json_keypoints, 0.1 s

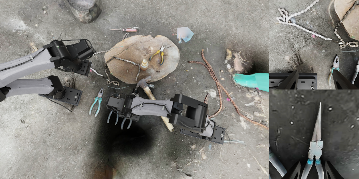R -10 -1 -10, -5 3 -100, 0 -100 -3, 47. L 129 269 109, 13 0 -99, -1 -100 0, 63. Camera -97 -49 979, 21 6 -98, 26 -97 0
{"right": {"points": [-3.7, -4.0, 110.2, -9.8, 33.1, -8.6, -10.1, -34.1, -10.6]}, "left": {"points": [113.4, 269.1, 227.9, 128.9, 227.8, 108.8, 129.3, 310.8, 109.1]}}

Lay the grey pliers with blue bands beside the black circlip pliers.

{"right": {"points": [3.4, -15.2, 126.9, -3.2, 22.5, 5.9, -3.5, -59.7, 8.3]}, "left": {"points": [113.4, 268.9, 228.0, 128.8, 227.2, 108.9, 129.3, 311.3, 109.2]}}
